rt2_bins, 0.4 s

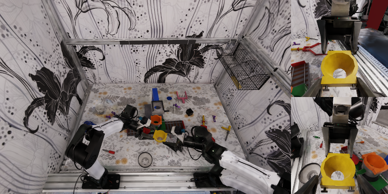R 177 -53 188, 33 91 -26, 94 -33 1, 66. L 203 18 175, -35 -92 -21, -94 35 3, 54. Camera -129 58 897, 64 0 -77, -1 -100 -1

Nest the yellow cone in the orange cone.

0 124 115 133 130 128 127 67 128 128 128 128 125 128 217
